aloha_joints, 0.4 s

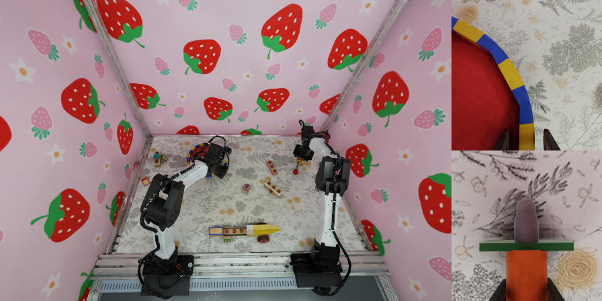R joints -7 142 120 -52 8 22, 542 -386 31, 27 -16 -95, -49 -87 1, 31. L joints -25 108 74 -23 6 10, 416 83 99, 45 -34 -83, -61 -79 -1, 30. Camera -114 86 904, 63 -2 -78, -2 -100 2
[-0.440, 1.880, 1.299, -0.405, 0.100, 0.176, 0.32, -0.116, 2.470, 2.099, -0.903, 0.133, 0.380, 0.34]

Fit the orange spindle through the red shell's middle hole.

[-0.434, 1.778, 1.288, -0.482, 0.102, 0.183, 0.33, -0.117, 2.459, 2.118, -0.933, 0.133, 0.380, 0.00]
